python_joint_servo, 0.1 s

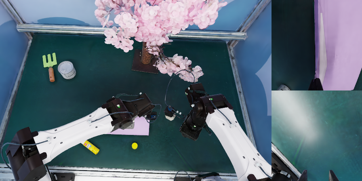R joints 14 83 62 -76 -5 -46, 202 -243 111, -12 6 -99, 84 -52 -13, 31. L joints -56 107 87 -57 -19 36, 270 1 114, 40 1 -92, -92 0 -40, 1. Camera 41 -32 843, 42 0 -91, 4 -100 2
right.servo_j([0.236, 1.441, 1.085, -1.326, -0.085, -0.808])
right.gripper.move(0.031)
left.servo_j([-0.980, 1.875, 1.525, -0.991, -0.334, 0.620])
left.gripper.move(0.001)

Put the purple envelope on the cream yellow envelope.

right.gripper.move(0.030)
left.servo_j([-0.944, 1.924, 1.470, -0.881, -0.324, 0.656])
left.gripper.move(0.000)
